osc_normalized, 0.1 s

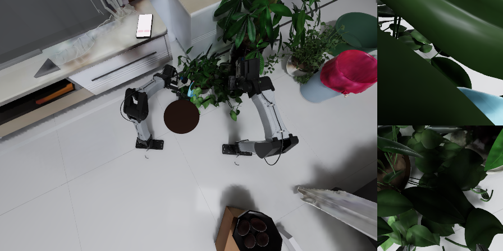R 362 -219 267, 63 7 -78, 14 -99 2, 57. L 347 28 154, -16 -93 -34, -99 17 2, 91. Camera -76 -12 882, 26 6 -97, 7 -100 -4

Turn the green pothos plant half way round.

[-0.012, -0.013, 0.006, 0.003, -0.003, -0.007, -0.25, 0.000, 0.000, 0.000, 0.000, 0.000, 0.000, -1.00]
